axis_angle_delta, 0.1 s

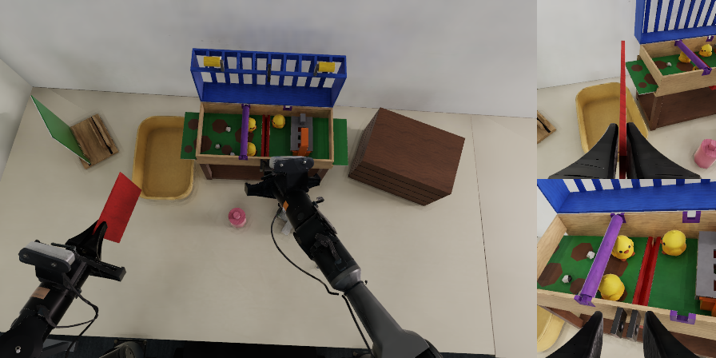R 445 -24 247, 74 37 -57, 26 -93 -27, 27. L 275 290 333, 88 -21 -42, -23 -97 0, 4. Camera 195 -3 1002, 28 -2 -96, 5 -100 3

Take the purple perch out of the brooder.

right position: 2.2 2.9 0.4; rotation: -0.88 0.32 -0.34 2.6; gripper: 2.7
left position: 0.0 0.0 0.0; rotation: -0.19 0.63 0.75 0.1; gripper: 0.0
